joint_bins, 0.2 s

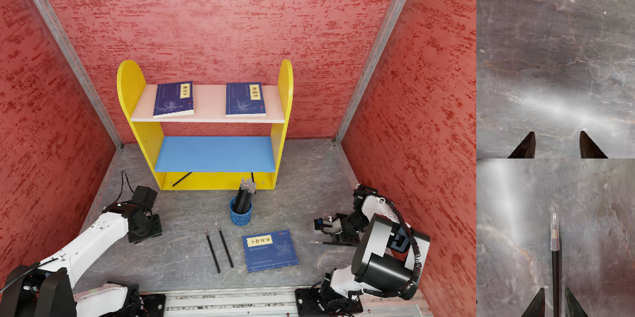R joints -30 83 46 -58 -11 -114, 185 -376 54, 1 21 -98, 99 -12 -2, 19. L joints -12 69 40 -49 -7 -31, 218 281 75, 22 8 -97, 33 -94 -1, 41. Camera -125 -22 855, 66 -2 -75, -3 -100 0

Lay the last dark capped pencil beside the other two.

128 129 127 130 128 128 52 128 128 128 128 128 128 115
